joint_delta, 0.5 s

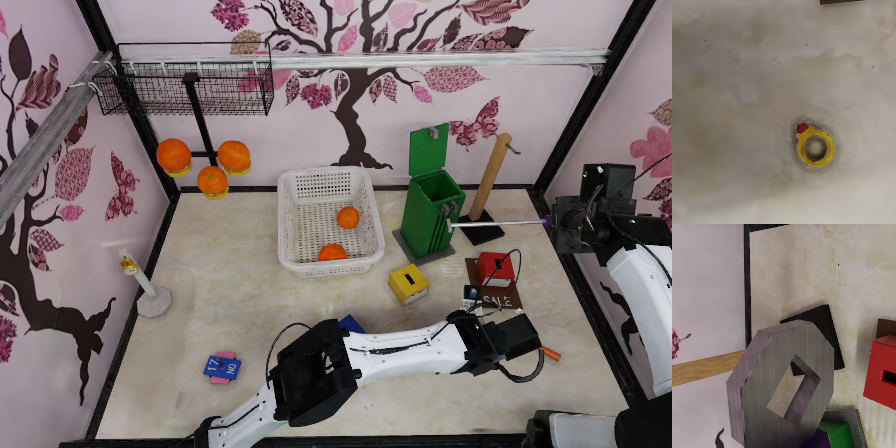R joints -7 75 77 -47 10 83, 358 -373 292, 69 -25 -68, -71 -3 -71, 24. L joints -76 130 112 -49 -23 -60, 193 -194 101, 48 -25 -84, -23 -96 15, 45. Camera -139 77 873, 65 -1 -76, -2 -100 -1

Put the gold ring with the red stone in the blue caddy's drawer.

R500500500500500500476 L478550562444474490501
